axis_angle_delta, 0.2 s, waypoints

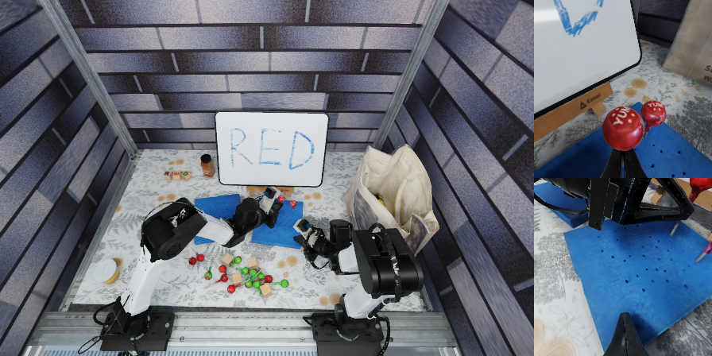R 272 -179 31, 52 69 -51, 81 -59 2, 0. L 394 -121 65, 65 -70 -29, -72 -69 4, 4. Camera -142 -76 873, 64 0 -77, 0 -100 0

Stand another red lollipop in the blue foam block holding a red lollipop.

right position: -0.6 -0.4 -1.2; rotation: -0.39 0.79 -0.48 4.5; gripper: 0.1
left position: -0.3 0.3 -1.4; rotation: 0.72 0.69 0.04 2.2; gripper: 0.0
